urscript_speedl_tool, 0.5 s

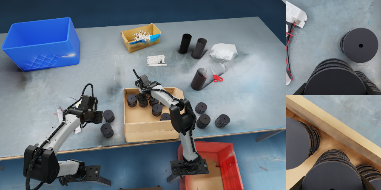R 0 909 565, -20 93 30, 83 0 56, 67. L -291 871 406, 4 93 37, 100 -2 -6, 67. Camera 996, 0 84 55, 100 0 0

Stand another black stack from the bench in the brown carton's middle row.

speedl(in_tool([-0.010, -0.002, -0.014, -0.01, -0.07, 0.00]), a=5) # right
rq_move(32) # right
speedl(in_tool([0.061, 0.079, -0.032, 0.02, 0.03, -0.05]), a=5) # left
rq_move(185) # left
